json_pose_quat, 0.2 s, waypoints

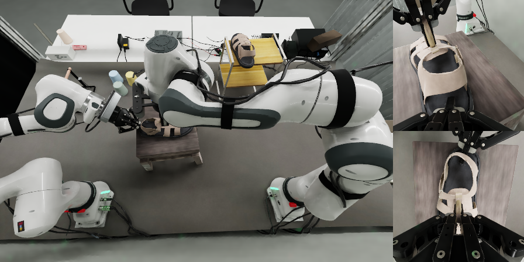R 277 111 356, -3 15 -99, 99 16 -1, 5. L 270 215 304, -20 -76 -62, -96 27 -2, 1. Camera -22 -8 932, 40 -3 -92, -2 -100 2
{"right": {"position": [0.277, 0.111, 0.356], "rotation": [0.063, -0.644, -0.761, -0.048], "gripper": 0.005}, "left": {"position": [0.270, 0.215, 0.304], "rotation": [0.343, 0.537, -0.721, 0.273], "gripper": 0.001}}

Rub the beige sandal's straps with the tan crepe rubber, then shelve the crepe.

{"right": {"position": [0.284, 0.089, 0.344], "rotation": [0.061, -0.645, -0.760, -0.047], "gripper": 0.000}, "left": {"position": [0.271, 0.217, 0.274], "rotation": [0.332, 0.546, -0.726, 0.253], "gripper": 0.000}}
